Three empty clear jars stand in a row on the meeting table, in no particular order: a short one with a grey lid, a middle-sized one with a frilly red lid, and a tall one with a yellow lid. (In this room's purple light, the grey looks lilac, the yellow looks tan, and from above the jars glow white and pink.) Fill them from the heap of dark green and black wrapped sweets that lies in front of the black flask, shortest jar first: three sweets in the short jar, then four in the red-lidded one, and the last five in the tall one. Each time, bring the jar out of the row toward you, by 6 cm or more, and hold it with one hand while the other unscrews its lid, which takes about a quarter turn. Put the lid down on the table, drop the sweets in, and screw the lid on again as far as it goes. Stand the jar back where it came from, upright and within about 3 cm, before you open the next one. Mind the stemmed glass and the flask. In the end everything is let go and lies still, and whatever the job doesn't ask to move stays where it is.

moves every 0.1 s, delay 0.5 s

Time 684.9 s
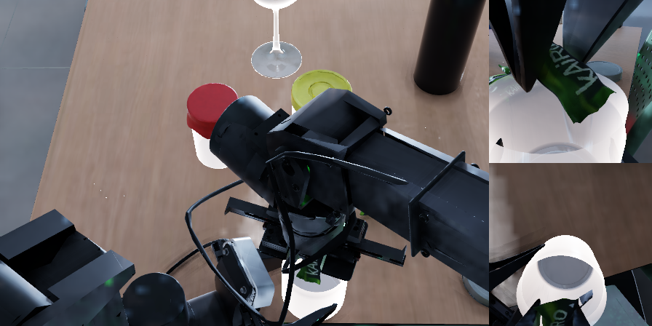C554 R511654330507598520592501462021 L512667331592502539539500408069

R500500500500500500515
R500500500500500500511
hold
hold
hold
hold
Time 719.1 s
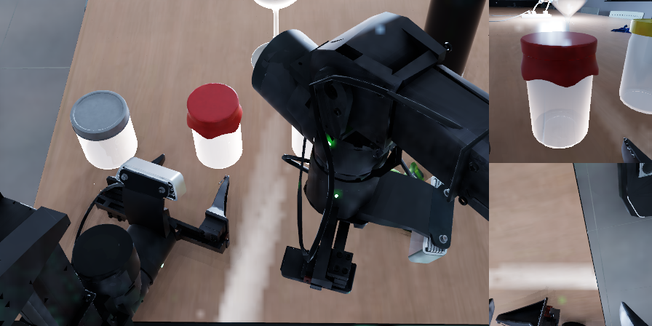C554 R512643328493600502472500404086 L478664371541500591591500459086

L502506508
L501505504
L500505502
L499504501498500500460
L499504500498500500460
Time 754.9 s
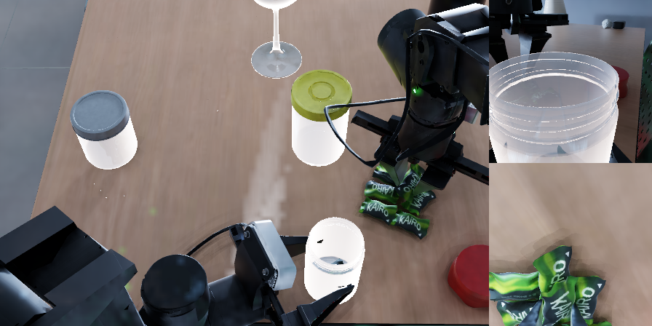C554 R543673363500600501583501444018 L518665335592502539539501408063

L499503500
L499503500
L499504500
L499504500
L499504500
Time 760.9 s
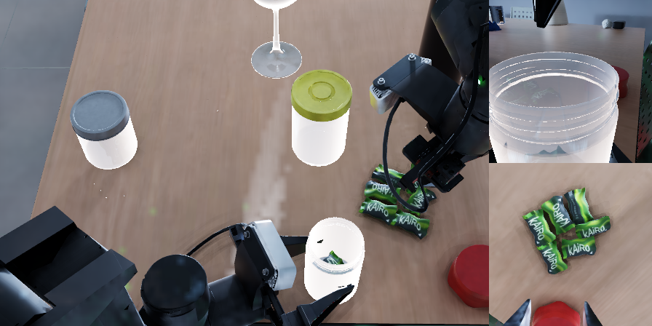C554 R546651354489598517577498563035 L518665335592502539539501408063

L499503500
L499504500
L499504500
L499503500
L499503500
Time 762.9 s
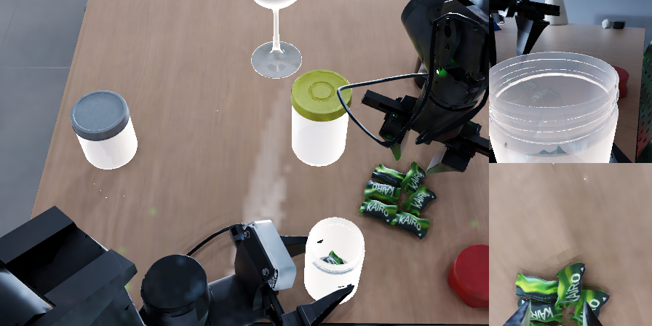C554 R545671369493599508585510449035 L518666335592502539539501408063

R504504500 L499504500
R504504499 L499504500
R503504499 L499503500
R504504500499501498494 L499504500
R503503500499501498494 L499504500
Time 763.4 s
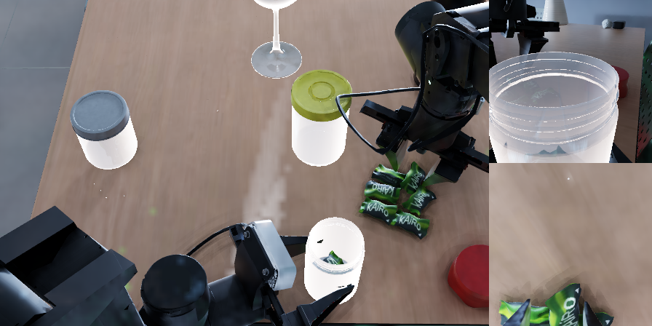C554 R545675369494600505584508446035 L518666335592502539539501408063

R502502499499500499489 L499503500
R502500499499500499489 L499503500
R501500500500500500489 L499504500
R501500500500500500489 L499504500
R500500500500500500490 L499504500
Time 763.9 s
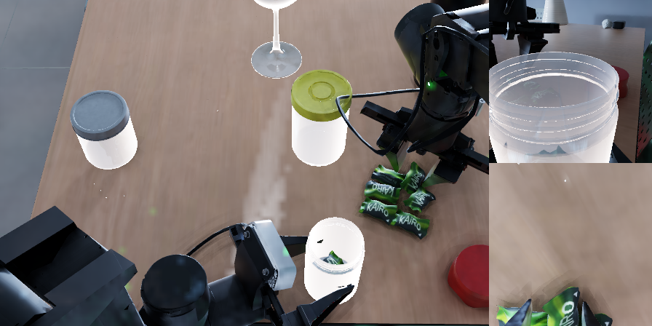C554 R546676369495600504583506445029 L518666335592502539539501408063

R500499500500500500491 L499503500
R500499500500500500494 L499503500
R500500500500500500494 L499504500
R500500500500500500504 L499504500
L499503500
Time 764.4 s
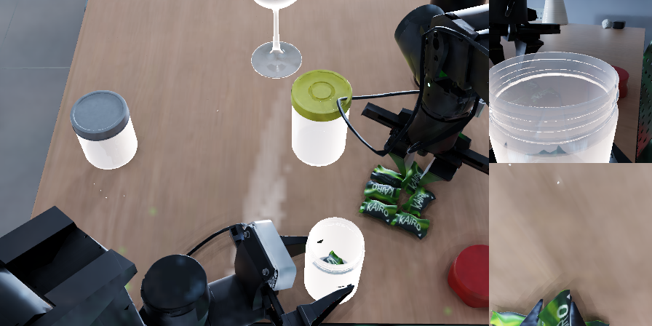C554 R546676369496600504583505445017 L518666335592502539539501408063

L499503500
L499504500
L499504500
L499504500
L499503500
L499504500
R499486499 L499504500
R499473498501499500500 L499503500
R493453491504496500500 L499503500
R488440483506493500500 L499504500
R479438475506491500500 L499504500
R475449468504491499500 L499503500
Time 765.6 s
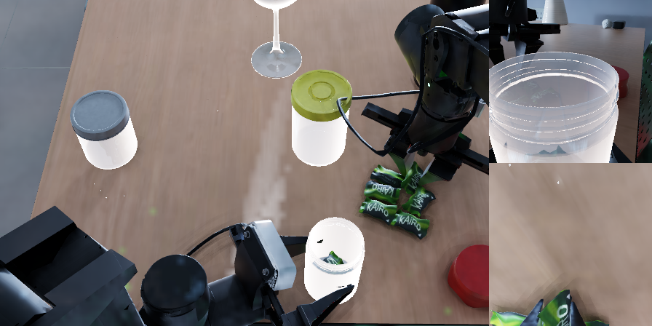C554 R546674369496600504583506445017 L518666335592502539539501408063

R468468458499492498500 L499503500
R463479452496493497500 L499504500
R460492449494495497500 L499504500
R461500449493497497500 L499504500
R470507461495499498500 L499503500
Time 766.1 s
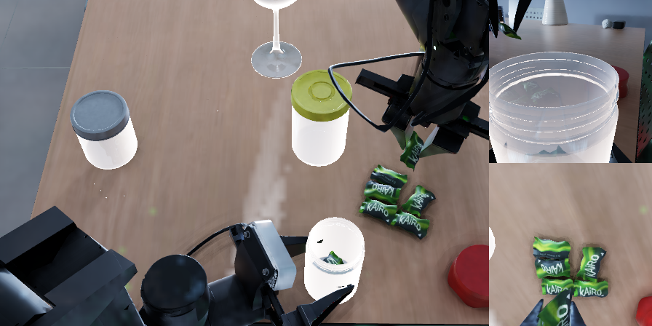C554 R538650360496599511589509454017 L518666335592502539539501408063

R477510471497500498500 L499503500
R487509484 L499504500
R492507492500500500500 L499504500
R496502498 L499504500
R498500500 L499503500
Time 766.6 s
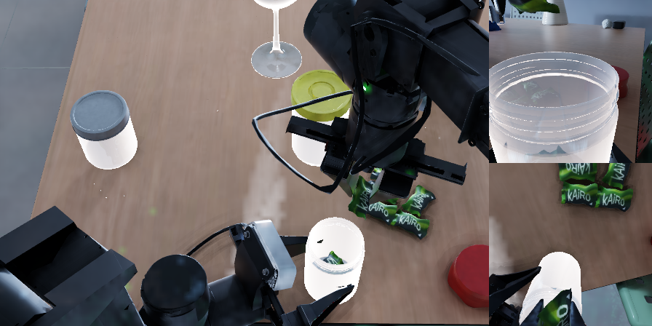C554 R520648338500600501593501462017 L518666335592502539539501408063

L499503500
L499504500
L499504500
L499503500
L499504500
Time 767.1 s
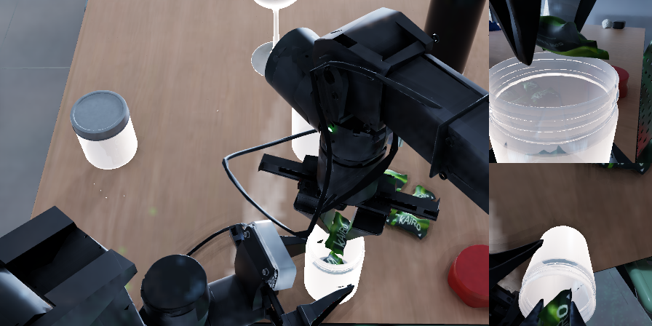C554 R518650335500600500593500462017 L518666335592502539539501408063

L499504500
L499503500
L499503500
R500502500500500500490 L499504500
R500504500 L499504500
R500503500500500500520 L499503500
R500501500501500500520 L499503500
R500500500501500500515 L499504500
L499504500
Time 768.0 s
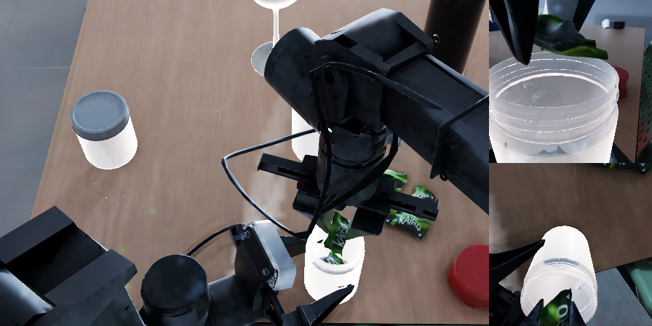C554 R518651335500600500593500462017 L518666335592502539539501408063

L499504500
L499503500
L499503500
R506493500 L499504500
R512485500 L499504500
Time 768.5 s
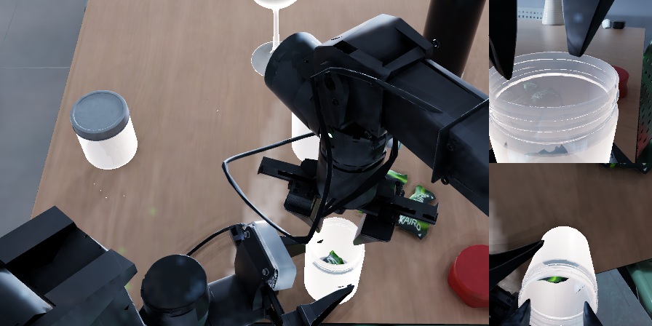C554 R518651335500600501593500462035 L518666335592502539539501408063

R530486499499500500511 L499503500
R545491498498499500512 L499503500
R559503499497498501520 L499503500
R564511499497496502515 L499504500
R561520500498496502522 L499504500
R555524501499496501515 L499503500
R538525502499496502518 L499504500
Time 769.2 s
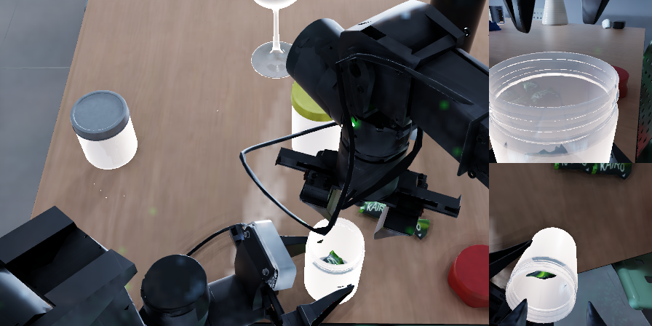C554 R530647334501600500592499461049 L518666335592502539539501408063

R526524503500496502511 L499504500
R513518502500497502510 L499503500
R507512501500498502505 L499503500
R502505501 L499504500
R500502500 L499504500
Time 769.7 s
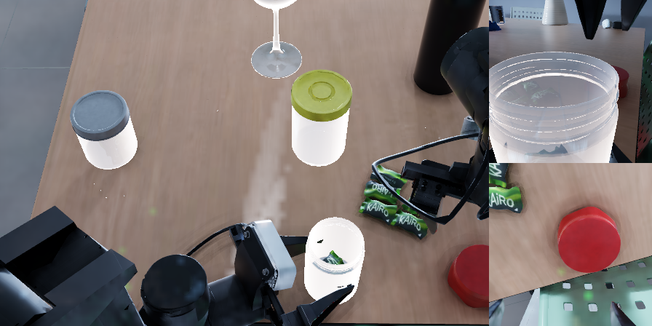C554 R556656333500600496592498462077 L518666335592502539539501408063

L499503500
L499503500
L499504500
L499503500
L499503500
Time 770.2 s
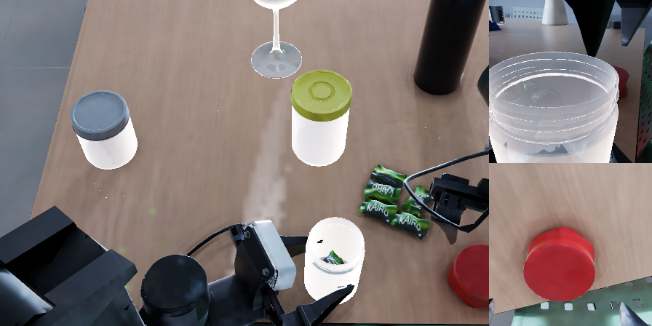C554 R560661333499600496593499464086 L518666335592502539539501408063

L499504500
L499504500
R499509499498499501500 L499503500
R499517498496499501500 L499503500
R500524498495500501500 L499504500
R500525499497500501500 L499504500
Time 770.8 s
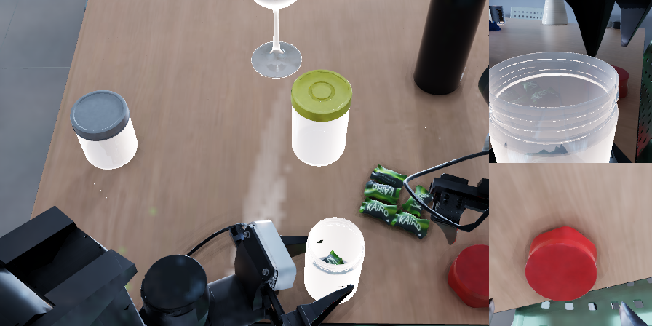C554 R560661333498600496593500464086 L518666335592502539539501408063

R500520500 L499503500
R499516501 L499503500
R499511502 L499504500
R499508501 L499504500
R500505500 L499504500
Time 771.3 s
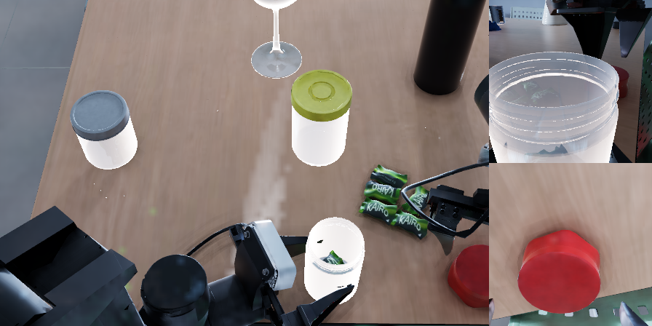C554 R560668332497600492594500465086 L518666335592502539539501408063

R500504499 L499503500
R500503499499500500460 L499503500
R500502499499500500460 L499504500
R500502499499500500460 L499503500
R500502499499500499460 L499503500
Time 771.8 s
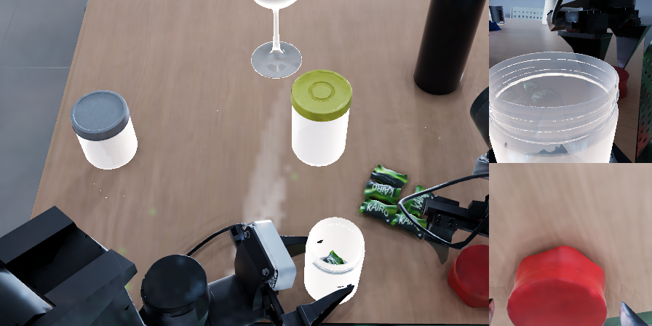C554 R560672333496600493594501465086 L518666335592502539539501408063

R500502499499500499460 L499504500
R500502499499500499460 L499503500
L499503500
L499504500
L499504500
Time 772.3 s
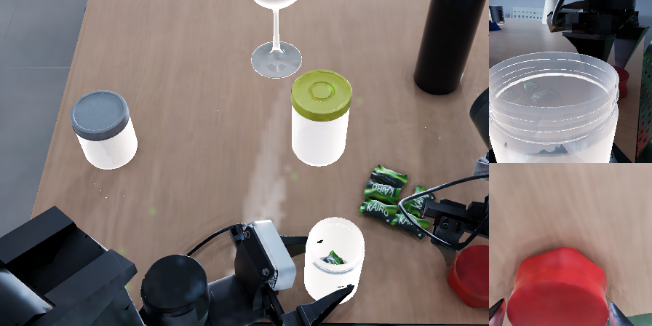C554 R560672333496600492594501465071 L518666335592502539539501408063

L499503500
L499503500
L499503500
L499504500
L499504500
R499488499 L499503500
R498475499 L499503500
R490452499 L499504500
R483436498 L499504500
R472437497 L499503500
R466447494500501501490 L499503500
R454464494 L499504500
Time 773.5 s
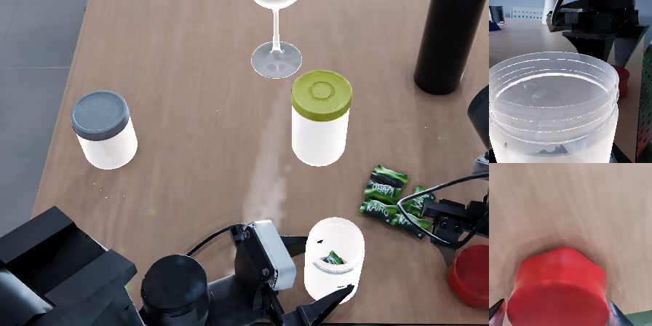C554 R559669332497600491594500466071 L518666335592502539539501408063

R446476495499502502490 L499504500
R439488496499502502490 L499504500
R438494497500503502490 L499503500
R450503498500503501490 L499503500
R463508498 L499504500
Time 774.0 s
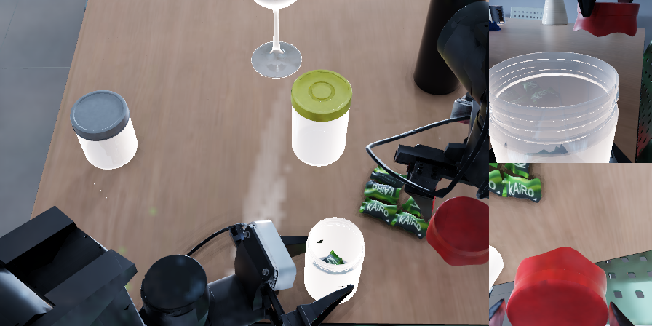C554 R545645334497600494594501467071 L518666335592502539539501408063

R482514500498503500490 L499504500
R492519501 L499504500
R498518502 L499503500
R500516502 L499503500
R500508501 L499504500
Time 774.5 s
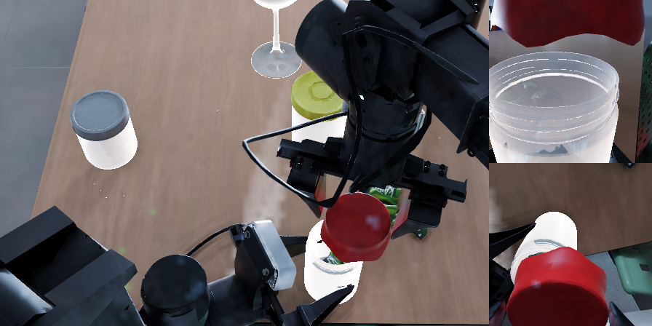C554 R519645333496600493594501467071 L518666335592502539539501408063

R500503501 L499504500
L499503500
L499503500
L499503500
L499503500
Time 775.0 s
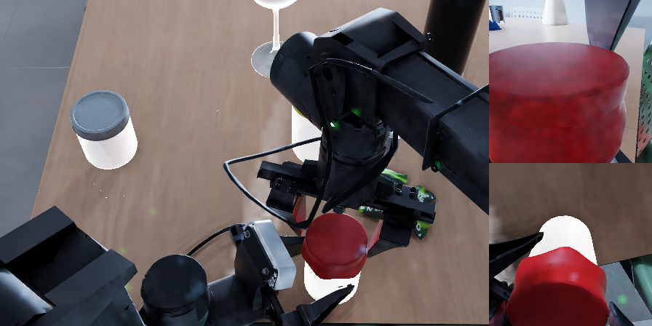C554 R517654334496600491594501465071 L518666335592503539539500408063

L499503500
L500503500
L500503500
L499504500
R500501501500510500490 L499503500
R500500501500520500490 L499503500
R500500501499535501490 L499503500
R500500501499545501490 L499503500
R500500501499553501490 L499503500
R501500501499557502490 L500503500
R501500501499555502490 L500503500
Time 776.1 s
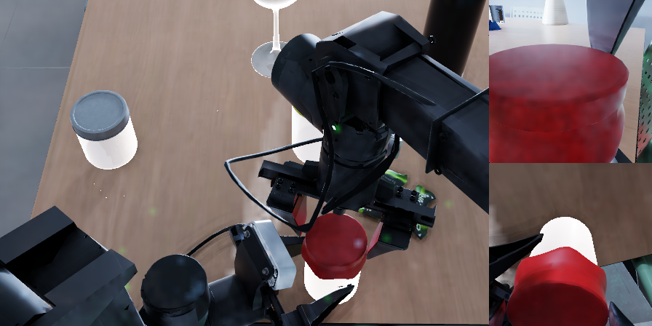C554 R517654334495600492588501452071 L518666335592503539539500408063

R501500501499552502490 L499504500
R501500501499543501490 L499503500
R501500500499536500490 L499503500
R501500500499528500490 L499504500
R501500500499523501490 L499503500
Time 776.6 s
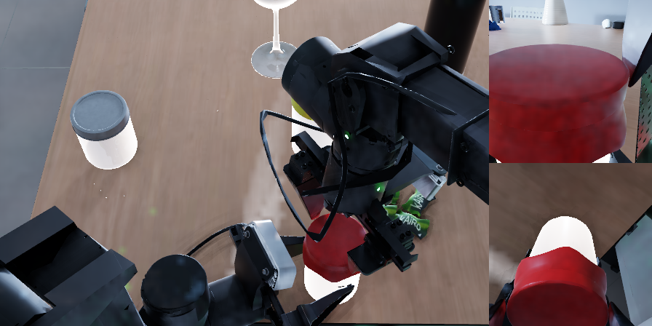C554 R516654334489599498536502407071 L518666335592503539539501408063

R501500500499519501490 L499503500
R501500499499517501490 L499504500
R501500499499516500490 L499503500
R501500499499516500490 L499503500
R501500499499517501490 L499503500
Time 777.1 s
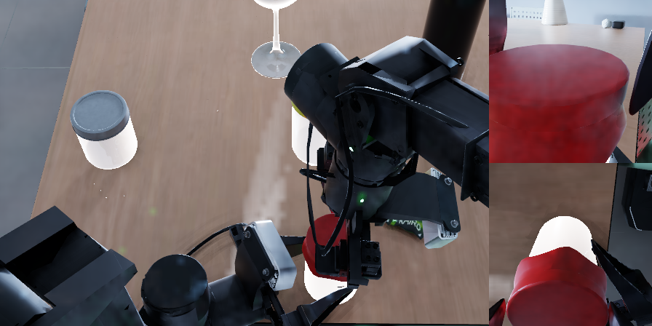C554 R516654334489599503484501401071 L518666335592503539539501408063

R500500500500500500490 L499504500
R500500500500500500490 L499504502499497500490
L498503503499497500490
L499503503
L499503503
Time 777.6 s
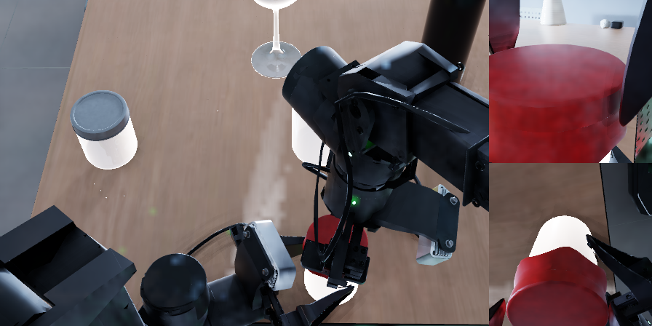C554 R516654333491599505470501405070 L518665334593502536536501407063

L498503503
R501500501500501500517 L498503503
R500500501500501500517 L499503503
R500500500500501500515 L499503503
R499500497 L499503503
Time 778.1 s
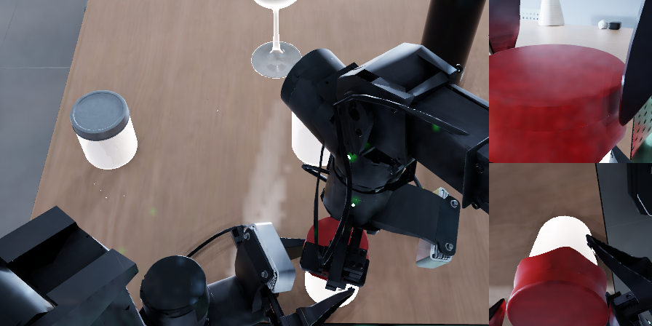C554 R516654333491599504470501404070 L518666334593502537537501407063

R499498499 L498503503
R500497500 L498503503
R500498500 L499503503
R500487499 L499503503
R501476499500499499500 L498504503
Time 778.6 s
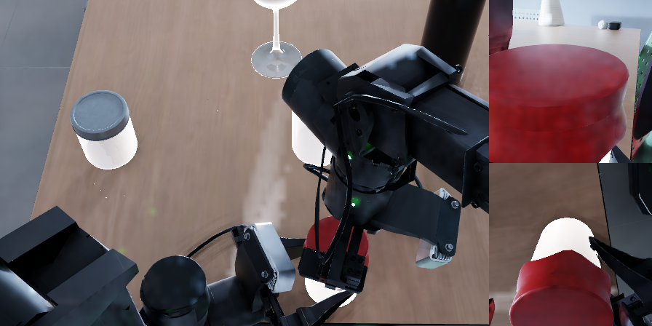C554 R516654334491600504469501405086 L518666334593502537537501407063

R503471497499498495500 L495497507499496501490
R506474495497497492500 L493490511499493501490
R507484494496497492500 L481488528499485501490
R507489495497498494500 L470486545500477499490
R505496498499499496500 L459487560502470498490
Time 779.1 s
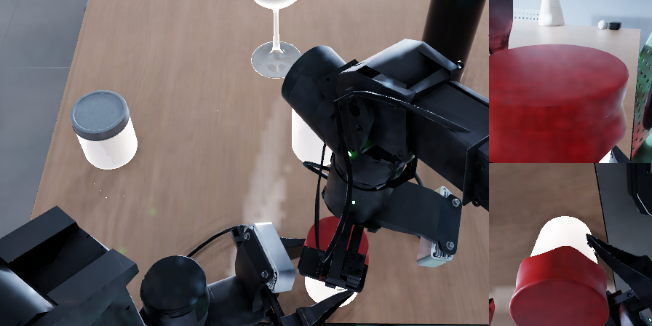C554 R516648334491599505469502405086 L518666334593502537537501407063

R503499499 L457486563503469497490
R502501500 L456485564504471497490
R502501501 L456484564504472497490
R502501501 L458484559504475497490
R502501501 L462483554504479497490
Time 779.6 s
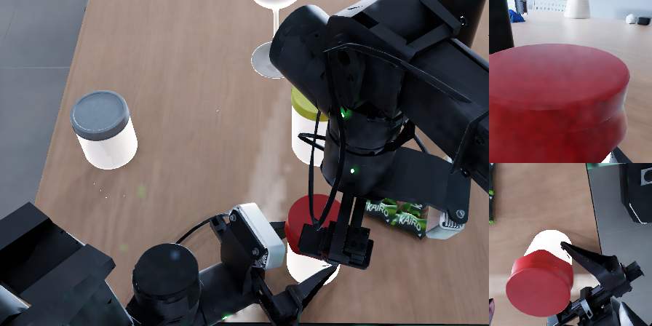C554 R517641332497600501472500404086 L509665346582507557557499418063

L470485543504484497490
L477485534505488496490
L485489523505492497490
L489492516505494497490
L492495510504496497490
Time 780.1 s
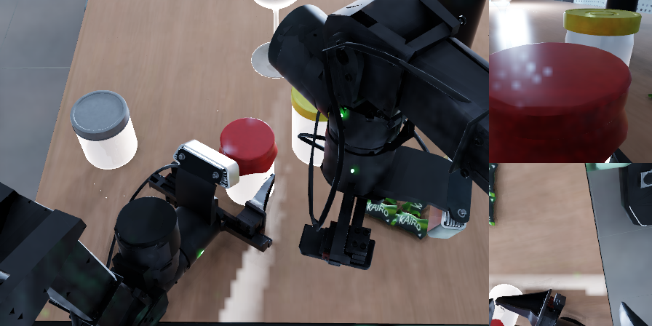C554 R517641332498600501472501404086 L491666374553509585585500447063

L494499507504496498490
L495501504503497498490
L495503503502497499490
L495503502
L496503502
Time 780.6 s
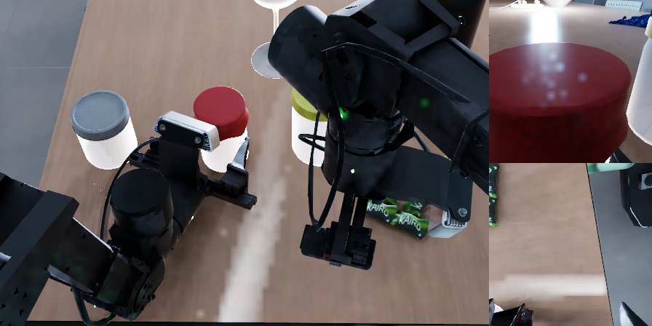C554 R518641332499600501472501404086 L485666383543505590590500457063

L496503502
L496503502
L496503502
L496503502
L496503502
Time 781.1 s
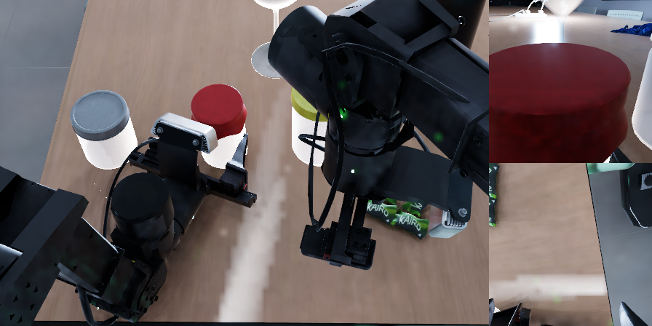C554 R518641332499600501472501404086 L485666384543502590590500457063

L496503501
L496503501499498500525
L496502501499498500525
L496502501499499500521
L499485503504500498505
L501486502504500498500
L501487502504500498500
L501488502504500498500
L496490490
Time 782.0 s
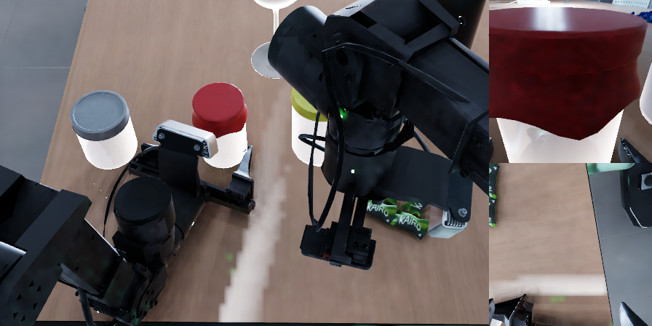C554 R518641332499600501472501404086 L483670384540508591591500460086

L491493477
L489495468501499499500
L490495465501497499500
L503494471501496499500
L515493478501495499500
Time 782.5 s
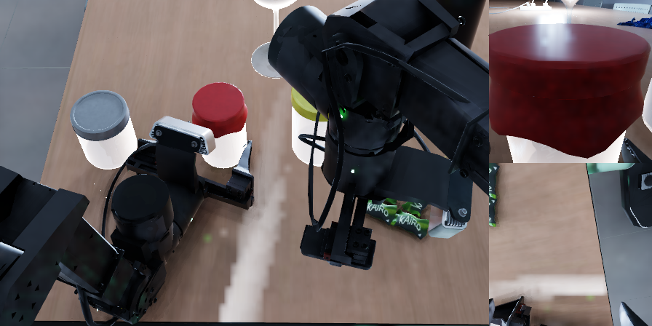C554 R518641332499600501472501404086 L482667382540505591591500460086

L535494486500493499500
L549496492499491499500
L556498495498490499500
L554505495497489501500
L541508496496490502500
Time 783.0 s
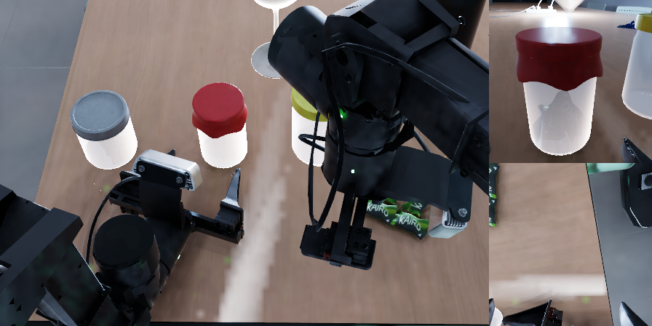C554 R518641332499600501472501404086 L482665369537504593593500463086

L531508497497492502500
L517507499497494501500
L510508500498495501500
L504507500498498501500
L501508500
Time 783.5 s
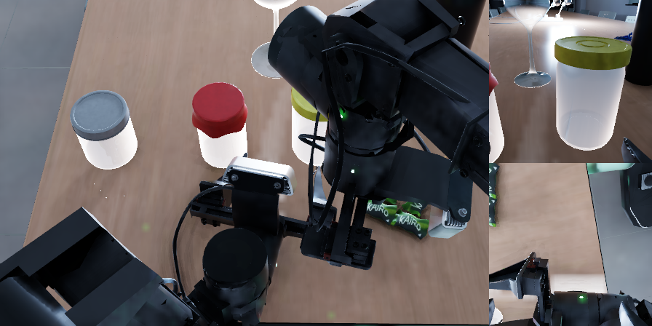C554 R518641332499600501472501404086 L508661365525502597597498475086

L500507499
L499506499
L499506500
L499506500
L500505500
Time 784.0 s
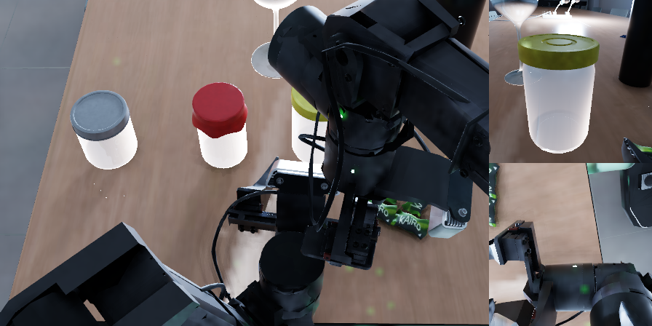C554 R518641332499600501472501404086 L513661365520503598598499480086

L500503500
L500502500
hold
hold
hold
hold
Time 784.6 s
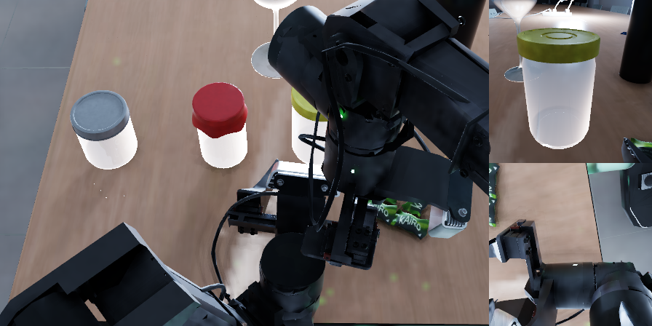C554 R518641332499600501472501404086 L513662365520504598598499480086

L502500514
L504501528
L505502537
L506502538
L507502530
L506501522
L505501513
L504500508
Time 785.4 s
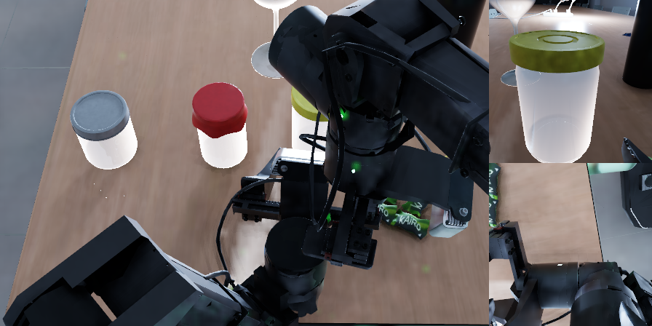C554 R518641333499600501472501404086 L514663376518503598598498482086

L502500504
L502500501
L502499500500500500460
L502499500500500500460
L500499501500500500460
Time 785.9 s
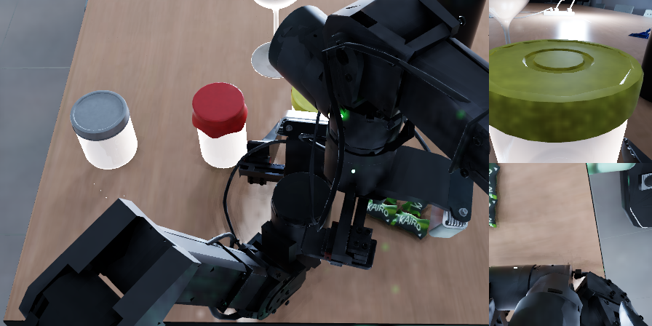C554 R518641332499600501472501404086 L516663384519504598598499481086

L500500500500500500460
L500500500500500500460
L500500500500500500460
L500497500
L500495500
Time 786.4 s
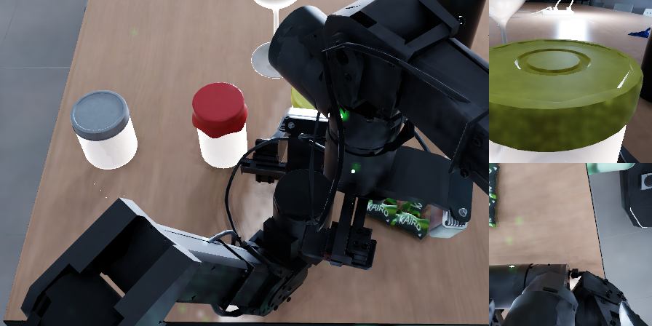C554 R518641332499600501472501404086 L516663384519505598598499481070

L500496500
L500496500
L500496500
L500496500
L500496500
L500496500
L500496500
L500496500
L500497500
L500498500
hold
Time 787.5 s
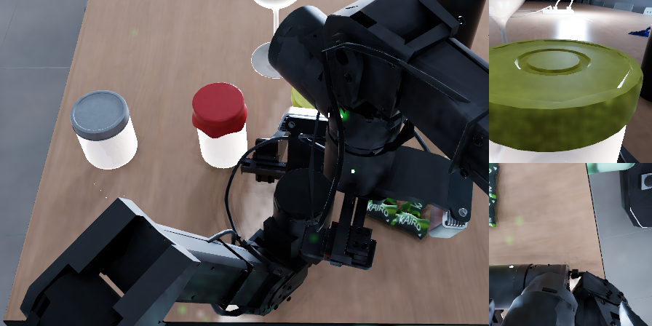C554 R518641332499600501472501404086 L516663384519505598598500481070

hold
L500492495501502500490
L500485491501504500490
L502485473501513500490
L504490457501520500490
L506497445502528500490
L508498439502533499490
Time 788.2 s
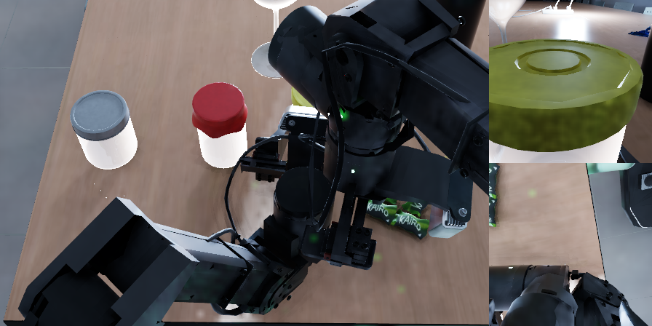C554 R518641332499600501472501404086 L516662383520506598598500480070

L508498438502536499490
L506497440502536499490
L505498446503535500490
L505499450503533500490
L504501461502526500490
